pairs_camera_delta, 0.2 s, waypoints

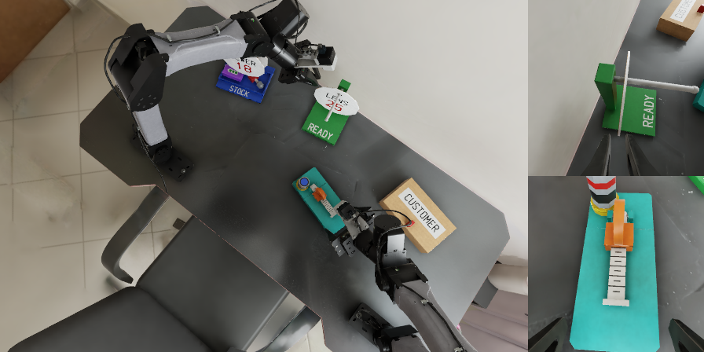R 213 124 903, -40 -37 84, 78 -61 11, 92. L 132 -249 849, 72 34 61, -31 94 -15, 16. Camera 952, 0 -19 -98

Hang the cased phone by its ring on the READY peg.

R: position x=+0 y=+0 z=+0 rotation rx=+0.1 ry=-0.1 rz=+0.0 grip=+1 | L: position x=-7 y=+5 z=-8 rotation rx=-0.3 ry=+0.2 rz=+0.5 grip=+1
